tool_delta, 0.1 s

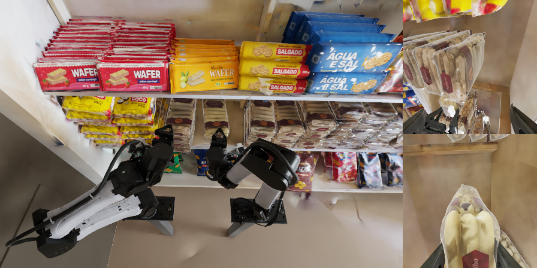R 92 723 474, 14 10 99, -5 99 -9, 51. L -106 607 382, 14 33 93, 6 -94 33, 91. Camera 852, 2 84 55, 100 -2 0

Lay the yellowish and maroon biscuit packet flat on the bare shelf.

R515550498494503494493 L500500500500500500500
